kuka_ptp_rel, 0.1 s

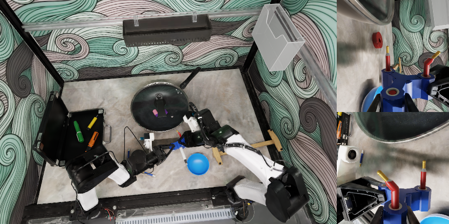R joints 28 69 45 -34 -25 27, 226 -104 143, 24 60 -76, 23 -80 -56, 24. L joints -57 107 22 76 4 -81, 216 -52 100, 48 -86 -17, -5 -22 97, 26. Camera -116 -31 968, 52 -2 -86, -9 -100 -3

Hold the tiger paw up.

R: PTP_REL {A1 0.04, A2 -0.09, A3 -0.06, A4 0.28, A5 0.30, A6 0.04}
R: GRIP(0.0)
L: GRIP(0.0)
